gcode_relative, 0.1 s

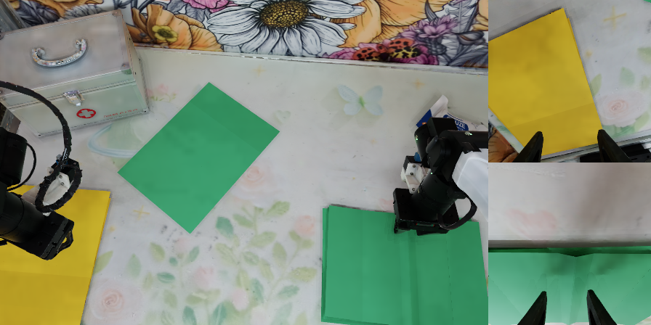R 353 -293 37, -22 0 -97, -2 -100 1, 39. L 275 337 124, 3 -1 -100, -34 -94 -1, 55. Camera 149 3 772, 40 3 -92, 8 -100 0

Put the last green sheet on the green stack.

T1 G91 G1 X0.3 Y2.4 Z7.9 A0.0 B-0.2 C0.4 S46.8
T2 G91 G1 X0.0 Y0.0 Z0.0 A0.0 B0.1 C0.1 S56.1
